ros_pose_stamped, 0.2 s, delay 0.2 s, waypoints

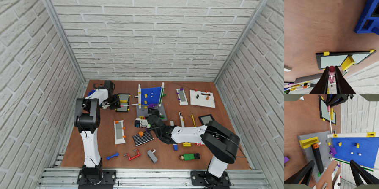R 332 19 109, 84 27 -47, 50 -5 87, 88. L 453 236 36, 21 -31 -93, 97 15 18, 13. Camera -121 68 897, 62 0 -78, 1 -100 1
right_pose: {position: {x: 0.3319, y: 0.0192, z: 0.1092}, orientation: {x: 0.571, y: 0.639, z: 0.444, w: 0.262}}
right_gripper: {position: 0.0876}
left_pose: {position: {x: 0.4534, y: 0.2358, z: 0.0359}, orientation: {x: 0.652, y: 0.734, z: -0.045, w: 0.185}}
left_gripper: {position: 0.0131}

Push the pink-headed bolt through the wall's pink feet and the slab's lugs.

right_pose: {position: {x: 0.3317, y: 0.0189, z: 0.1091}, orientation: {x: 0.570, y: 0.638, z: 0.447, w: 0.262}}
right_gripper: {position: 0.0884}
left_pose: {position: {x: 0.4563, y: 0.2192, z: 0.0349}, orientation: {x: 0.655, y: 0.731, z: -0.041, w: 0.187}}
left_gripper: {position: 0.0009}
